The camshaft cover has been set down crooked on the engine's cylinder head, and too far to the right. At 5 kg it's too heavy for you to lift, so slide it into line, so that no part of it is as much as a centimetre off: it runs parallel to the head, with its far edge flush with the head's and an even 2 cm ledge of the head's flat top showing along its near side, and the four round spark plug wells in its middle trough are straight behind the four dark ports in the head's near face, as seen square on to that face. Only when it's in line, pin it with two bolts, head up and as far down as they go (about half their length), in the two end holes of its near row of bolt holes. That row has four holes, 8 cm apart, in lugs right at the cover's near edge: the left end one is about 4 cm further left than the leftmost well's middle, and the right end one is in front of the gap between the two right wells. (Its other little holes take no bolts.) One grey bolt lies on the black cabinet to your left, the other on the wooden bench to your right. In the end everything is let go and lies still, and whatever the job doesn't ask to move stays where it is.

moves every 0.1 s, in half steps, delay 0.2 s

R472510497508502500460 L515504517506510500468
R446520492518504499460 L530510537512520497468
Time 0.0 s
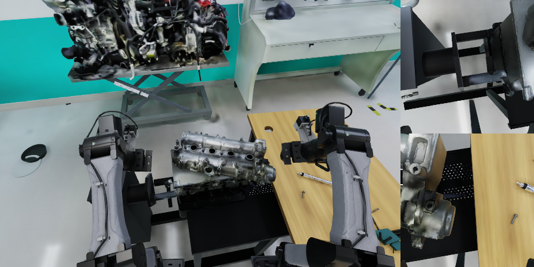C547 R580639350499588547600501502092 L442643346500590543600498502092

R431522489524506499465 L538510546514524497482
R432504493536512498486 L545506558520530495500
R436494503542518498493 L549502566524534493500
R442498509540520500500 L547504564524534493500
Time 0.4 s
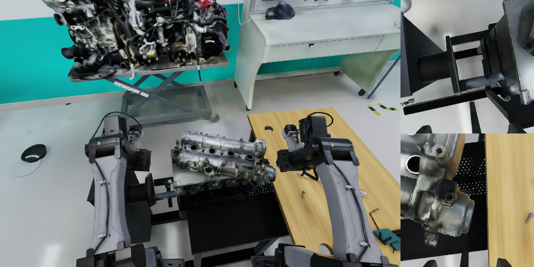C547 R570646347497588548600501506043 L445645349503590544600498496060

R444500510540524500500 L551504568524536493500
R445500512542526502500 L555502570526536493500
R448496510542526504500 L553502566526536493500
R448494510542528504500 L555502568526536493500
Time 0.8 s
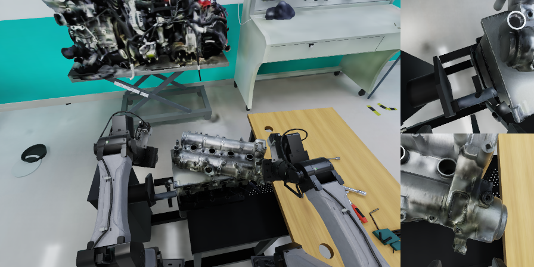C547 R557651345499581559600498506040 L450648357511586550598497483060

R450492512544530506500 L553500566526536493500
R452492512542528506500 L553498564526536493500
R477486513534526508500 L542494548522528493500
R485482515532526509500 L536492542520526493500
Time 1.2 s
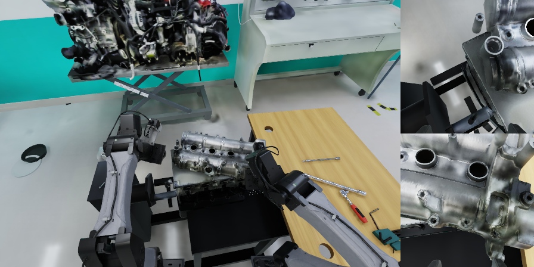C547 R544655344501572569600495503040 L457650365520581554595497469060

R485484513528522507500 L536492538518524493500
R478494509524518505500 L536496536516524495500
R480496509522516503500 L535498530514522495500
R486496509520516503500 L531496527512520495500
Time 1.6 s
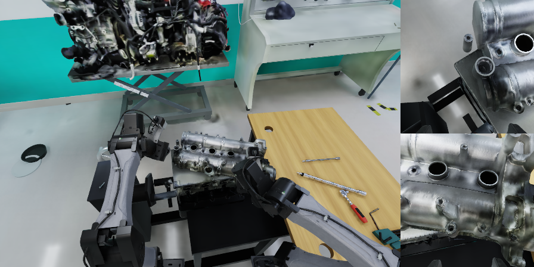C547 R539656344504564577600497497040 L460651370526577557592498460060

R490492506518514503500 L527494523512518495500
R492492506516512503500 L525496521512516495500
R492494506516512503500 L525496521510516496500
R490496504514510503500 L527496521510516494500
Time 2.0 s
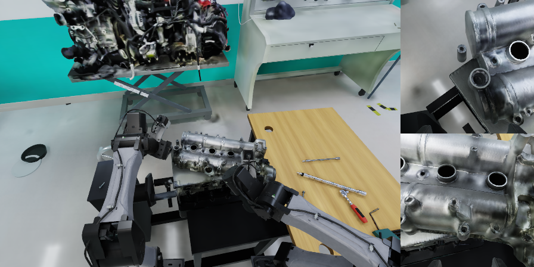C547 R535657344506560580600497494040 L462651373530576558590499455060

R494498504512510501500 L525496519510514494500
R500494506512508501500 L523492515510512496500
R504492506510508502500 L519492511508512496500
R506492504508508502500 L518492509506510496500
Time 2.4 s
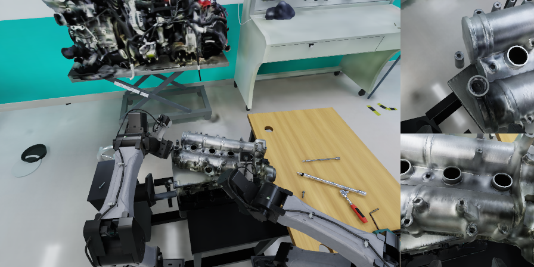C547 R533657344507557582600498493040 L464652375532574559588499453060

R504490504508506502500 L516492507506510496500
R504490504508506502500 L516492507506510496500
R504492504506506500500 L514492507506508496500
R504496502 L510494506504506498500
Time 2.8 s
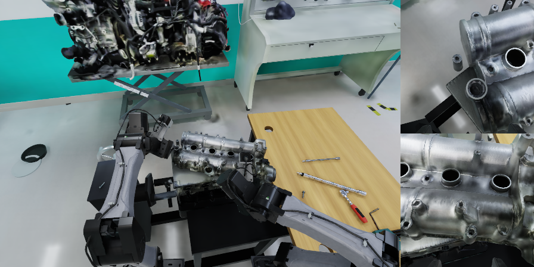C547 R533657344508556583600499491040 L465652375533574559587499451060

L506496504
hold
hold
hold
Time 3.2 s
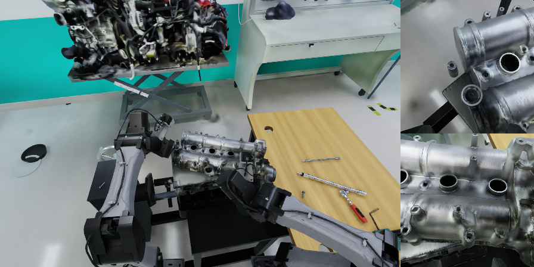C547 R534656344510554584599499489040 L466651376536572559586499449060

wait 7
R503522516 L511520514
R505538532 L521540525
R506546538 L523552531
R500540540 L515564529496494500500
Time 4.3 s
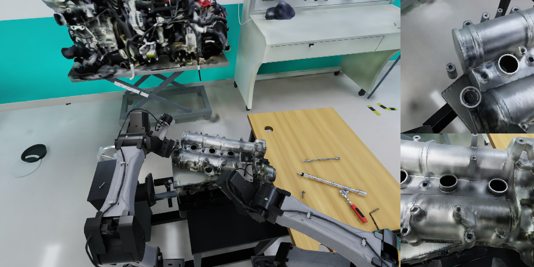C547 R534658345510554584599499488040 L468651377537571559585499447060

R492528536502492506500 L505558526496492500500
R489522533502492506500 L501548522498490502500
R489518529502492506500 L499540518500490502500
R489514525502494506500 L497538514498492502500
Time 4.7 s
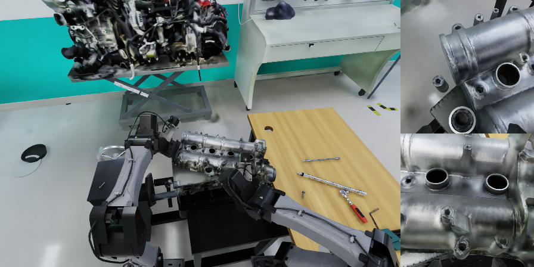C547 R536665349513554583599497487040 L472658381539571558584499445060

R491512520500494506500 L495536512498492500500
R493514518500494504500 L494536510496492500500
R493514518500496504500 L494538508496492500500
R495516518 L496538506494492500500
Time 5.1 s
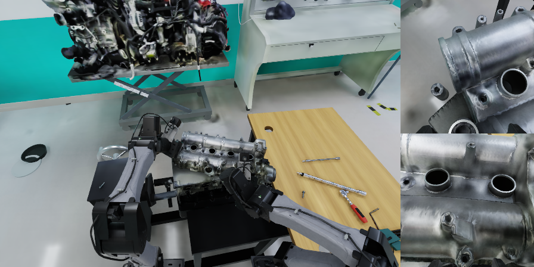C547 R536667352512554584599498488040 L473661383539570559584500445060

R495514518 L496538506494492502500
R495508514500496504500 L494532502494492502500
R494504510500494504500 L492528500494492502500
R494502508500494504500 L490524498494492500500
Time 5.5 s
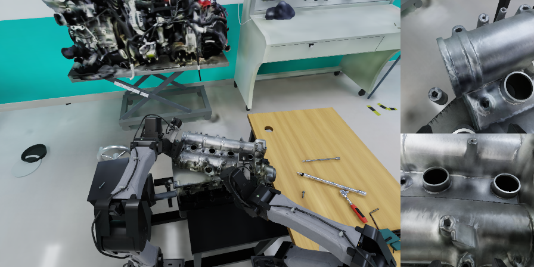C547 R536669354512554583599498488040 L474663385539570560584500445060

R496502506 L490524498494492500500
R496500506 L490524496494492500500
R496500506 L490524496494492500500
R498500504 L490522496494494502500
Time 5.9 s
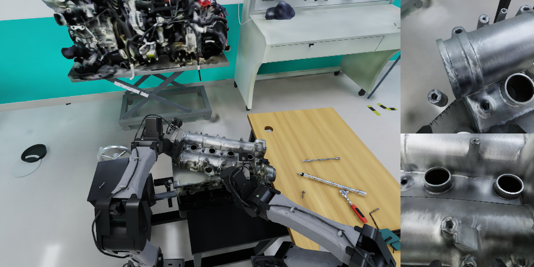C547 R535670354511554584599498489040 L474664385539570560584500446060

L492512498496494502500
L494506500
R498496500 L496506498
R500494500 L498504498
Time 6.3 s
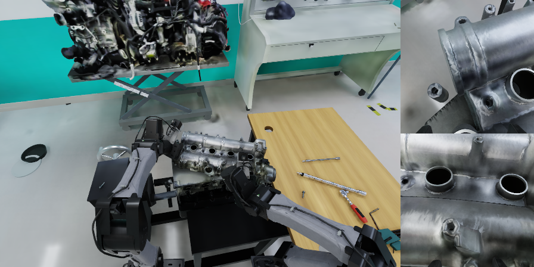C547 R535670355509554583600499490040 L473666385537572559585499448060

R502496500 L500504498
R502496500 L500504498
R502496500 L500504498
R502496500 L500504498
R500496500 L500504498
L500504498
L500504498
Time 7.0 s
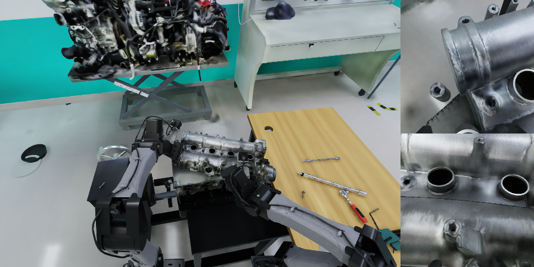C547 R535670355509554584600499490040 L473666385536572560586499449060

L500504498
R500498500500502500461 L500504498500502500460
R500498500500502500461 L500504498500502500460
R500498500500500500483 L502502496500502500460
R494498500500498502485 L502500496500504500473
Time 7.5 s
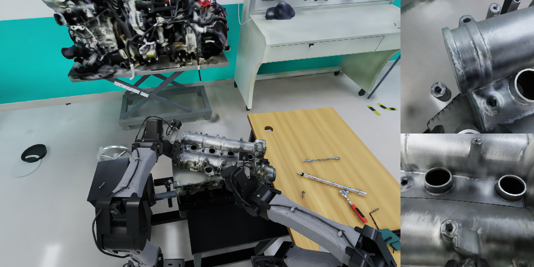C547 R536670355510554584599498490017 L473667385535572560586499450035

R496498500500498502485 L502500496500504500473
R496498500500500502485 L502500496500504500473
R496498500 L502500496
R496498500 L504500496
R496498500 L502500496
L502500496
L502500496
L504500496
L504500496
L504500496
L502500496
L504500496
L504500496
L504500496
L502500496
R504500500 L506496492
R508502498500500498490 L508492490500502498490
R512504497 L509488484
R512504495500500496490 L511484477
R518504493500498496490 L510482462498500496490
R524506493500494496490 L512482447498496496490
R528506491500490496490 L511482435498492498490
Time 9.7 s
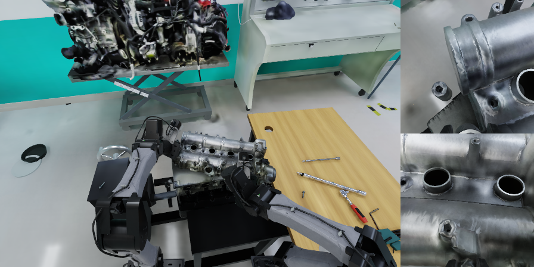C547 R536670355510554583599498489016 L472667385535572560587499450028

R530506491500488496490 L513484427498492498490
R528488503506490498490 L511486429498492498490
R525470513510492500490 L507488432498490498490
R519450531516496501490 L504490446498492498490
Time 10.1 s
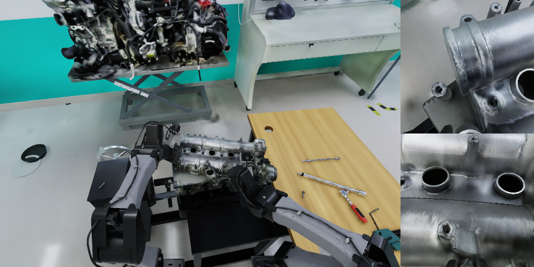C547 R537670354504556583600500495016 L472667379532572562589499455028

R514430547524498503490 L500492458498492500490
R509412562530500505490 L497494468496492500490
R505392576534502508490 L493496472496492500490
R504370592542502510490 L491496470496490502490
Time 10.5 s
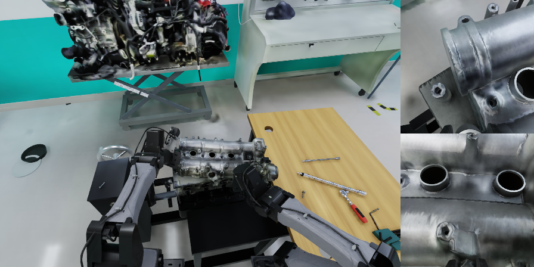C547 R539670353499560580600500501016 L472667375529571564591500459028

R504370588546504510490 L493496472496492502490
R506372580550506510490 L495496474496494502490
R505372572553510512490 L497496474
R505372570555512512490 L497496476
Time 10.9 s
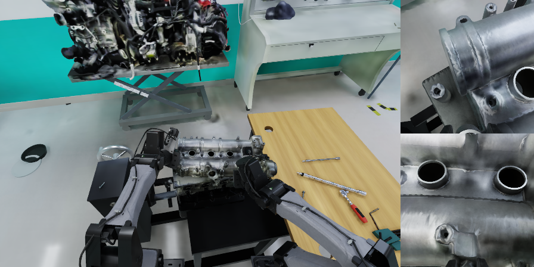C547 R539670356496564576600500505016 L471667374527571565593500462028

R505372568555512512490 L497498476
R505372568555512512490 L499496476
R505372570555512512490 L497496476
R505372568555512512490 L497496476
R505372568555512512490 L497496476
R505372568555512512490 L497498476
R505372570555512512490 L497498476
R505372568555512512490 L497498476
R505372568555512512490 L497498476
R500500500500500500490 L500500500500500500490
hold
R500496502
R500496504
R499470520508502502490 L498502494
R498444536514504505490 L496504492
R496426548518506507490 L496504492
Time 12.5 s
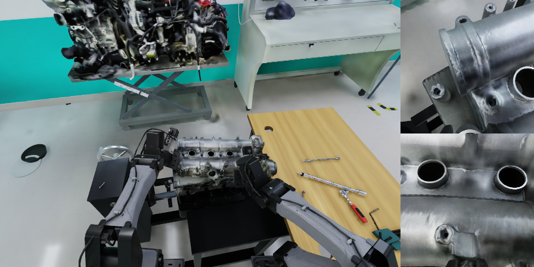C547 R539670356496565576600500506016 L471666374526571565593500462028

R493400564528506509490 L493504488498498500490
R491376578539508512490 L493504486
R491376578545508514490 L495504488
R491376576549506514490 L495502488
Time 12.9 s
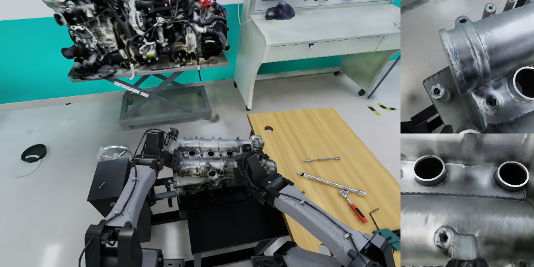C547 R539671357497570571600499505016 L471666374526571566593500463028

R491376574553506514490 L495504488
R491376574553506514490 L495504488
R491376574555506514490 L495502488
R491376576555506514490 L495504488
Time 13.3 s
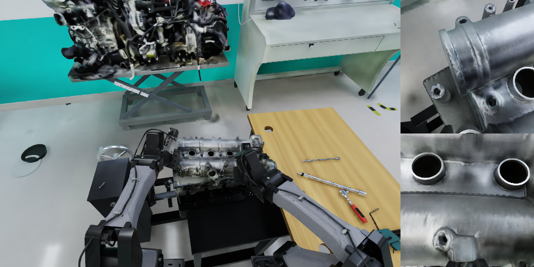C547 R539671357498573568600499505016 L471666374526570566593500463028

R491376576555506514490 L495504488
R491376574555506514490 L495504488
R491376574555506514490 L495504488
R491376576555506514490 L495504488
R491376576555506514490 L495504488
R491376574555506514490 L495504488
R491376576555506514490 L495504488
R500500500500500500490 L500500500500500500490
hold
R500496502
R500496504
R501480516518502501490 L496504496
R499466526532502503490 L494506492
R502454534546504504490 L493510488496498500490
R506440542560506505490 L493514484
R508430546568508505490 L491514482494498502490
R510420548574510505490 L489516480494498502490
R513414557566508505490 L491518474492496502490
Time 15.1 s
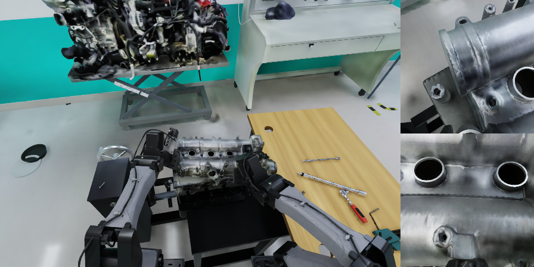C547 R539670357496567574600501504016 L471666374527570566593500463028

R515408567558504503490 L491518470492492502490
R517408575550500502490 L492518466492490502490
R518406579548500502490 L494518462490488502490
R520404583550500504490 L496518462490488502490
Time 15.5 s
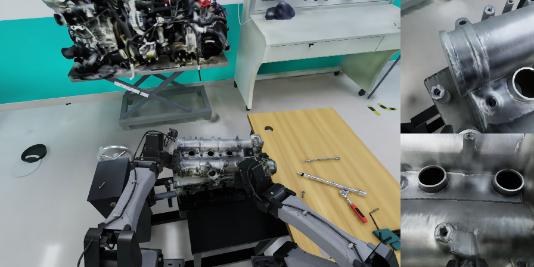C547 R539670357494559580600502507016 L471666373526569568593500464028

R522402583550500504490 L500520462490488502490
R524400585550502504490 L504518460488490503490
R524400587550502504490 L508518460488490503490
R521416573546506502490 L509516468490494502490
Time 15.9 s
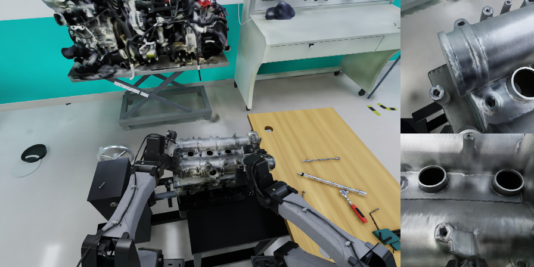C547 R539670361487559580599502514016 L470666371522568570595500470028

R519432557542508502490 L507512476490498502490
R500500500500500500490 L500500500500500500490
R500500500500500500490
hold
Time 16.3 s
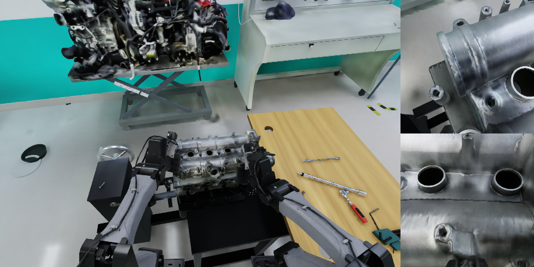C547 R540670362485559579598502517016 L470666370519568571596501473028

R504498504
R486478511504498504490 L488506497498498502490
R473460517508496506490 L474508495496494504490
R461442526512494509490 L464512492496492506490
R451424534521494513490 L452514492496490508490
R440404541527492517490 L442516491496488510490
R430388549535490520490 L431518489495486514490
